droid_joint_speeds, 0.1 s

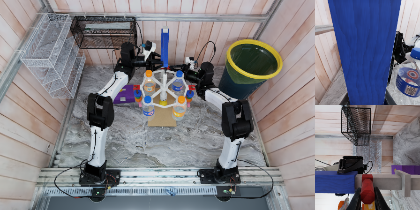R joints 13 113 76 37 -52 90, 491 -64 261, 44 90 1, 1 0 -100, 16. L joints -17 132 117 17 73 -2, 498 -20 310, 1 -100 1, -100 -1 1, 32. Camera -130 20 947, 50 -1 -86, -1 -100 1

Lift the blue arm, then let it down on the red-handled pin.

[0.00, 0.00, 0.00, 0.00, 0.00, 0.00, 1.00, 0.00, 0.03, -0.05, 0.07, 0.02, 0.04, 0.71]
